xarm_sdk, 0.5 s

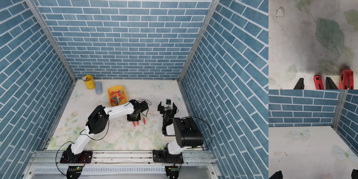R 359 -342 128, 97 -22 -13, -20 -97 11, 92. L 265 -66 25, 11 8 -99, 7 -100 -7, 31. Camera -127 -67 879, 64 -1 -77, 0 -100 1
right.set_servo_cartesian([358.8, -341.5, 128.3, 140.3, -80.1, 27.5])
right.set_gripper_position(850)
left.set_servo_cartesian([265.1, -66.4, 25.2, -176.1, -6.7, 3.5])
left.set_gripper_position(284)

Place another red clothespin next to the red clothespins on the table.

right.set_servo_cartesian([358.8, -341.6, 128.3, 140.4, -80.1, 27.4])
left.set_servo_cartesian([248.9, -75.4, 18.9, -179.0, -6.9, 15.9])
left.set_gripper_position(233)
